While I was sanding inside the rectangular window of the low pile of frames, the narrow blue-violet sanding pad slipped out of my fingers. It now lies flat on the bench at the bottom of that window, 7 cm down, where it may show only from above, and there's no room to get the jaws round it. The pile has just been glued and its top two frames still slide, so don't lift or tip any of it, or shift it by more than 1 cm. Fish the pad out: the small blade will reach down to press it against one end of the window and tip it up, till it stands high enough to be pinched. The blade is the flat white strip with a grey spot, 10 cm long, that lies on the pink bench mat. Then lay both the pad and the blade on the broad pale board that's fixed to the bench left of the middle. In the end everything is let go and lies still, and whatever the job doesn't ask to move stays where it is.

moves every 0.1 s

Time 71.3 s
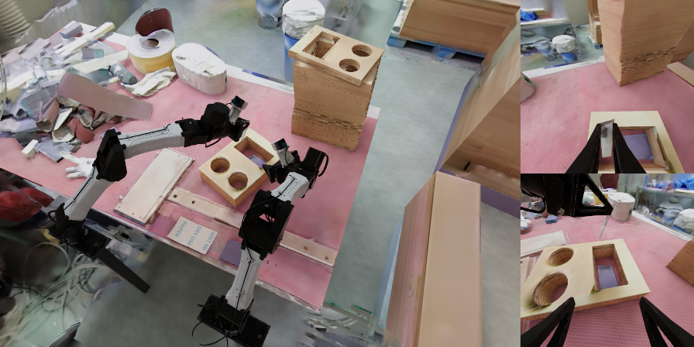C556 R508723415446544571580501560086 L485710450562545565572501431017

L505505504502499497490
L505500504502499496490
L505500504502499496490
L504501503502499497490
L504501503502499497490
L504501504502499497490
L504501503502499497490
L504501503502499497490
L504501504502499497490
L504501503502499497490
L504501503502499497490
L504501503502499497490
L504501503502499497490
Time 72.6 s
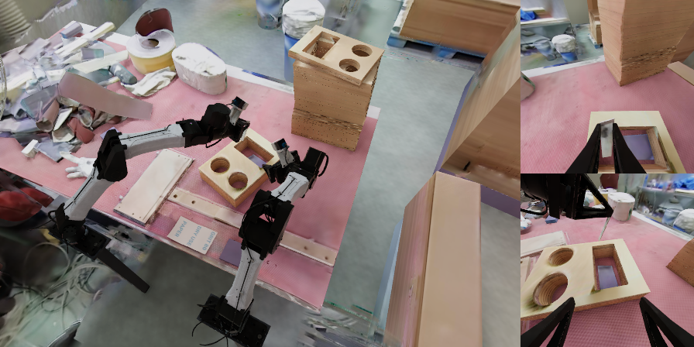C556 R508723415446544571580501560086 L485710450562545565572501431017

L504501503502499497490
L504503503501499497490
L503505502
L501507501
L501507500
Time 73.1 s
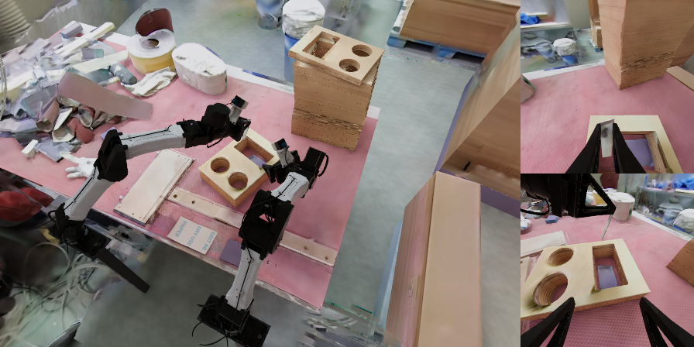C556 R508723415446544571580501560086 L486709451563542566573500431017

L500507500
L500505500
L500506500
L500505500
L500505500
L500508500
L500510499
